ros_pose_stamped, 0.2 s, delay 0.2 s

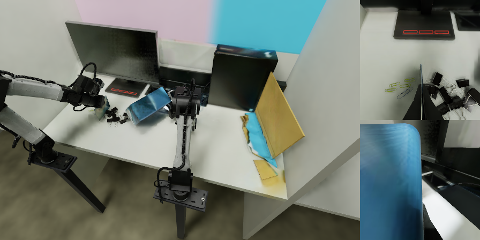R 445 -110 54, 49 86 -13, 87 -50 -2, 2. L 343 225 74, 66 0 -75, 0 -100 0, 2. Camera -280 -387 767, 65 18 -74, 26 -96 0
right_pose: {position: {x: 0.4447, y: -0.1098, z: 0.0539}, orientation: {x: -0.655, y: -0.372, z: -0.565, w: 0.336}}
right_gripper: {position: 0.0024}
left_pose: {position: {x: 0.3433, y: 0.2252, z: 0.0742}, orientation: {x: -0.935, y: -0.001, z: -0.354, w: 0.000}}
left_gripper: {position: 0.0025}

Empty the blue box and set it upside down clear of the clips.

right_pose: {position: {x: 0.4447, y: -0.1098, z: 0.0537}, orientation: {x: -0.654, y: -0.373, z: -0.566, w: 0.336}}
right_gripper: {position: 0.0000}
left_pose: {position: {x: 0.3349, y: 0.1895, z: 0.0778}, orientation: {x: -0.933, y: 0.047, z: -0.356, w: -0.021}}
left_gripper: {position: 0.0000}
